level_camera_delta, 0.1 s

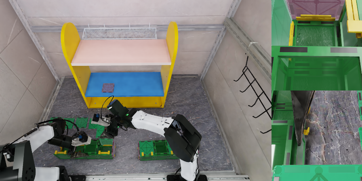R -181 754 352, -73 68 -5, -1 5 100, 70. L -260 809 282, 75 66 0, 0 0 -100, 81. Camera 888, -1 77 64, 100 1 0

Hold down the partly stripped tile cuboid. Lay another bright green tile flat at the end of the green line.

R495526557504497499489 L500500500500500500488
